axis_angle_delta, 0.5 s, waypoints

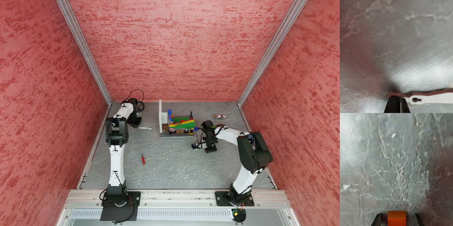R 288 -206 13, 1 0 -100, 99 14 1, 37. L 471 303 17, 0 0 -100, -20 -98 -1, 11. Camera -126 56 892, 64 -1 -77, 0 -100 1

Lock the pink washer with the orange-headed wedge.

right position: 0.0 0.0 -0.1; rotation: 0.05 1.00 0.02 0.5; gripper: 2.5
left position: 0.1 0.0 0.2; rotation: 0.00 -1.00 0.06 0.1; gripper: 0.0
